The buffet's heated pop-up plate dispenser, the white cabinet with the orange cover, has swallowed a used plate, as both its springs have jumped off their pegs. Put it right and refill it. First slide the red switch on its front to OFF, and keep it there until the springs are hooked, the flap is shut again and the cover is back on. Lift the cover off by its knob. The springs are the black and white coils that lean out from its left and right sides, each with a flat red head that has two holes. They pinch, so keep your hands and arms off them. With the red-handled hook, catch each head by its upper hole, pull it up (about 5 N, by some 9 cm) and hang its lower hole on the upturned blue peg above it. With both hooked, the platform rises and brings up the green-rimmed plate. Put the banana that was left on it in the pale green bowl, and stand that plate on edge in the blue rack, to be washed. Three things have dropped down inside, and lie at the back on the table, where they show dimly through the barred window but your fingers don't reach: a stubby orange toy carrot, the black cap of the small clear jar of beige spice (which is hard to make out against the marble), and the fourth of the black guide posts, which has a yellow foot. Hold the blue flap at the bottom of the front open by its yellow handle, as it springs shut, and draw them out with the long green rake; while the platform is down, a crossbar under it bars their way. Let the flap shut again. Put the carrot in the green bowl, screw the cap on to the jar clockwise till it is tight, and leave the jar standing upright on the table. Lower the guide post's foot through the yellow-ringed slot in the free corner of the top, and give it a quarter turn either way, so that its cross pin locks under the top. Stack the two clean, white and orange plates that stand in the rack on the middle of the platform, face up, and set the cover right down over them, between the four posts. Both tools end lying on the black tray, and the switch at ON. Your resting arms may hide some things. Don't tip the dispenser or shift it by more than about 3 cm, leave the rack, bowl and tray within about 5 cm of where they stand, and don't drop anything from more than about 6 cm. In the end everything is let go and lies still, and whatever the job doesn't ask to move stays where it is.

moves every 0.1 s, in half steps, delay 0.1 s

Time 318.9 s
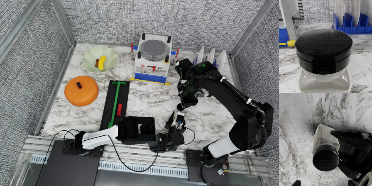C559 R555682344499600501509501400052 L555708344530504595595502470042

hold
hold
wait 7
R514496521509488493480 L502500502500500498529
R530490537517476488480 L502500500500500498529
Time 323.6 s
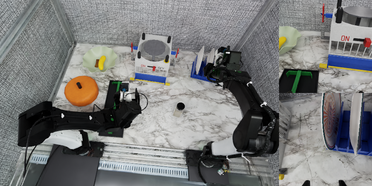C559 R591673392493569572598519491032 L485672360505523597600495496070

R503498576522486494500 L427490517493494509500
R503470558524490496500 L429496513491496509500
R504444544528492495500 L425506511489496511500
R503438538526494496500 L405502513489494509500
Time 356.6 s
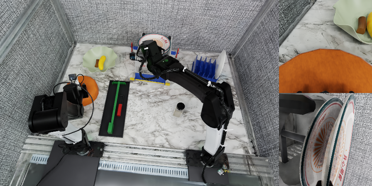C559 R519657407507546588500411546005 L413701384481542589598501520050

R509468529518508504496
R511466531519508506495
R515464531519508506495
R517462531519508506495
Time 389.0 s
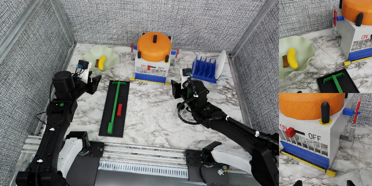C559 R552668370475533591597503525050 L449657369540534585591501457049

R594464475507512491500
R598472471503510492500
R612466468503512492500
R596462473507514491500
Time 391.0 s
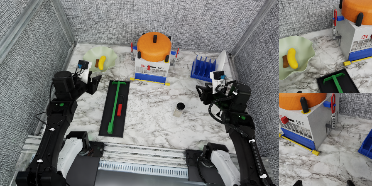C559 R574661359465538586593508535050 L449657369540534585591501457049

R543468506515522487500
R535478509511520489500
R529488509507516491500
R523494508503512494500
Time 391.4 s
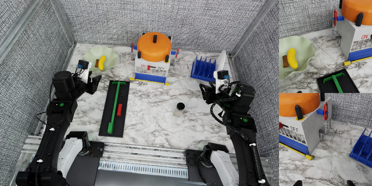C559 R578658359471534590595503530050 L449657369540534585591501457049

R514498505502508496500
R506500501
hold
hold
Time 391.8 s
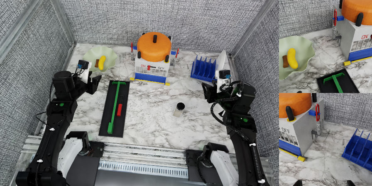C559 R580657359476534591597500526050 L449657369540534585591501457049

R496500498
R496500498
R496500498
hold
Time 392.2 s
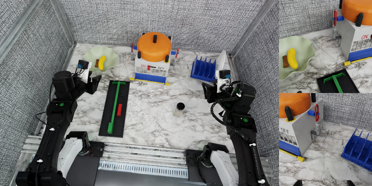C559 R580657359476534591597500525050 L449657369540534585591501457049

hold
hold
hold
hold
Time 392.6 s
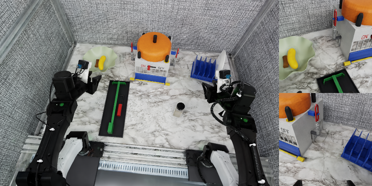C559 R580657359476534591597500525050 L449657369540534585591501457049

hold
hold
hold
hold
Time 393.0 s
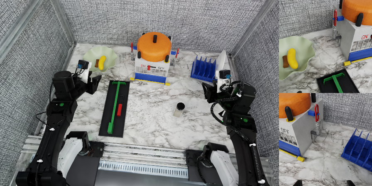C559 R580657359476534591597500525050 L449657369540534585591501457049

done
